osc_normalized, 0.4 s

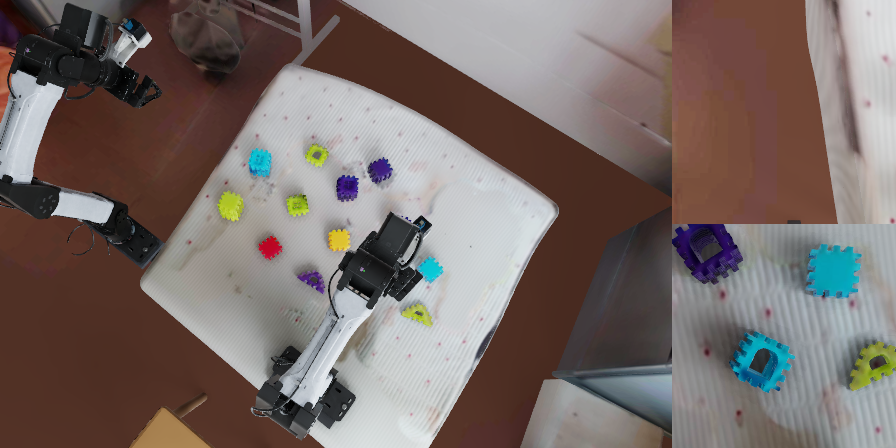R 282 -307 255, 39 -6 -92, -15 -99 1, 82. L 274 352 315, 48 0 -87, -1 -100 0, 95. Camera 30 -353 1234, 25 18 -95, 60 -80 0

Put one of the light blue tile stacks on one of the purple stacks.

[0.031, 0.123, -0.317, 0.043, 0.106, -0.274, -0.73, 0.000, 0.000, 0.000, 0.000, 0.000, 0.000, -1.00]
